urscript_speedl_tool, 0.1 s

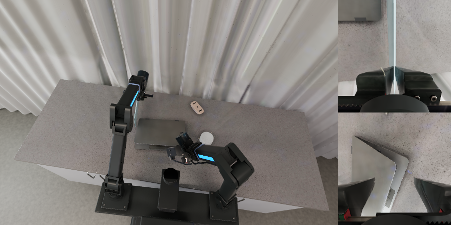R 103 1023 391, -11 89 43, 21 45 -87, 73. L -174 973 687, -22 94 27, -97 -23 2, 1. Camera 1128, 2 86 52, 100 -2 0

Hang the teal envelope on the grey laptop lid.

speedl(in_tool([0.043, -0.010, 0.003, 0.05, 0.14, 0.48]), a=5) # right
rq_move(36) # right
speedl(in_tool([0.007, 0.009, -0.137, 0.11, -0.06, -0.53]), a=5) # left
rq_move(255) # left
